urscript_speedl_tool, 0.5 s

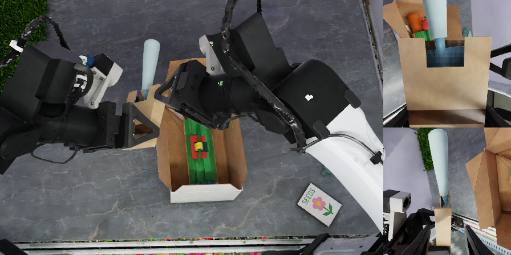R -4 539 254, -67 70 23, 70 71 -13, 48. L -61 577 209, 73 67 13, 69 -71 -14, 80. Camera 850, 5 93 36, 100 -5 0

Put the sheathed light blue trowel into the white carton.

speedl(in_tool([0.003, 0.002, 0.044, 0.00, 0.00, 0.00]), a=5) # right
rq_move(121) # right
speedl(in_tool([0.000, 0.000, 0.000, 0.00, 0.00, 0.00]), a=5) # left
rq_move(149) # left
